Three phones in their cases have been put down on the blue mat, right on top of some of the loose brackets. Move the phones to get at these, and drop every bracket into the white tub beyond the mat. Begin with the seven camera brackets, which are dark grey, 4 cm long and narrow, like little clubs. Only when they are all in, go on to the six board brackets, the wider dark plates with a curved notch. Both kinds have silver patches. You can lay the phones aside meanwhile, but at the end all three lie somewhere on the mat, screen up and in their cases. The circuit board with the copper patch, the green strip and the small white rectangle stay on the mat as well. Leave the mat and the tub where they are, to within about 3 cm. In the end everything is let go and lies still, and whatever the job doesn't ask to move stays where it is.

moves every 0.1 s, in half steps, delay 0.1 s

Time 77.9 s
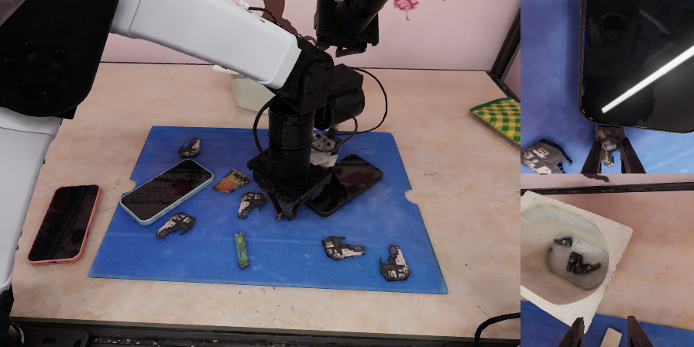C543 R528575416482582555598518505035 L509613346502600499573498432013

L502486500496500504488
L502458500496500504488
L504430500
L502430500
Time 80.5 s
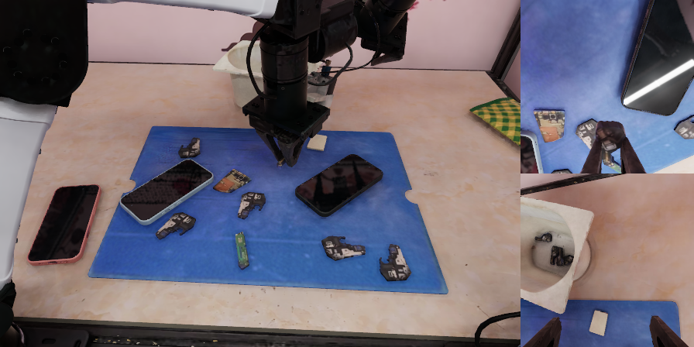C543 R539574410487585550597521488078 L509595359508600504579496439013

R543520441477534511510 L499456588517486481490
R541520442477536511500 L499460590519486479490
R537520442477536511500 L499464592521488479490
R533520442477536511500 L501466594523488479490
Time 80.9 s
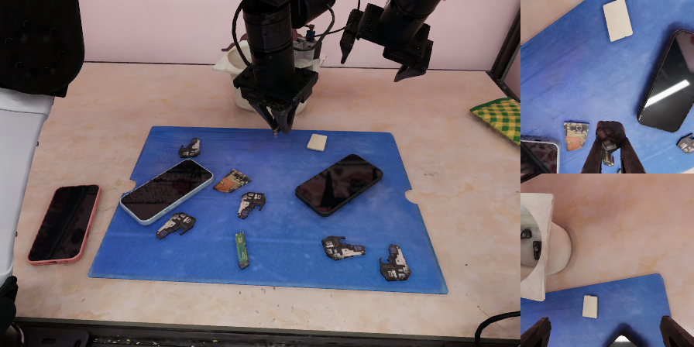C543 R547577402490590543593524471092 L507588372515598513583494445013

R533524440477536511500 L506460598525488477490
R529528438474536509500 L508458604527488476490
R524530437474536509500 L508462606529490476490
R520530435474536509500 L508468608529490476490
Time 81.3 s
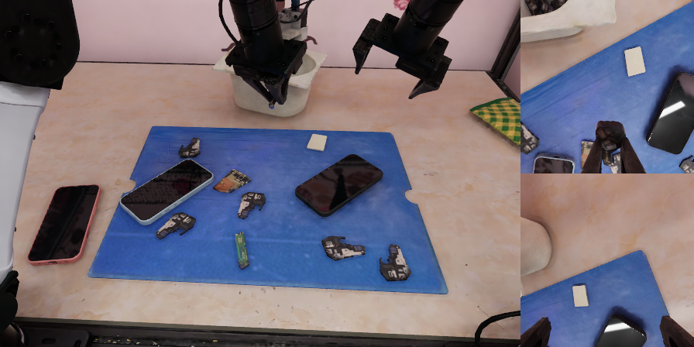C543 R552580394493593536586525454092 L506581385523594524586492450013

R514536431472536508500 L506476610527490478490
R510538427472536508500 L508478612527490478490
R506540428472536506500 L511484616527490480490
R491548420470534506500 L511498616525490483490
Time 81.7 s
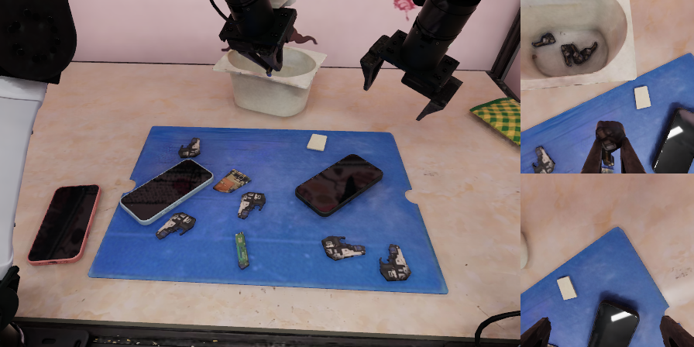C543 R554585385494596527576522439092 L505574399530588537588490454013

R479550419470532504500 L509506618525492483490
R469554416468530502500 L507506618525492483490
R453552421468526500500 L507510618527492484490
R446550429470522498500 L509512618527492484490
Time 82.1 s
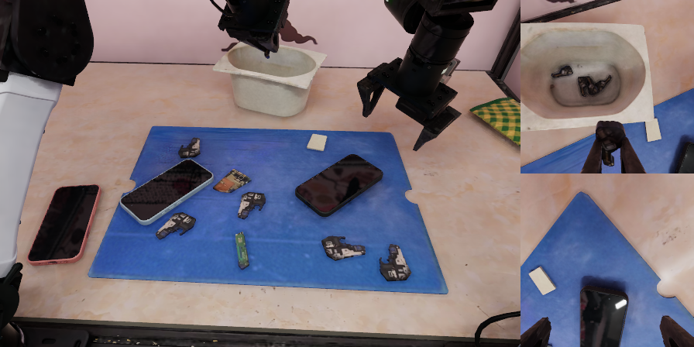C543 R552592374495599516566516427092 L504572413533582547590488458013

R442550433470520496500 L508518614525492485490
R441552441470516494500 L508534604523494487490
R447556447467514490500 L507544592521496489490
R455550456471510490500 L506544576519498489490
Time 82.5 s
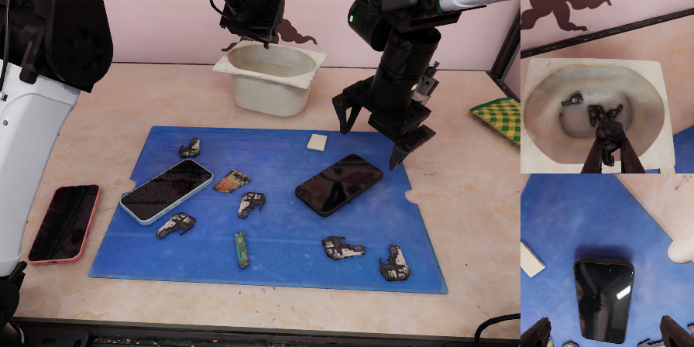C543 R541596367495599509562510422092 L504574426535575556591488460013

R462534470477506489500 L509536558518498491490
R467520480483504491500 L508532544514500493490
R473518484486502493500 L508528534510500493490
R479520481485502491500 L508526530508500496490
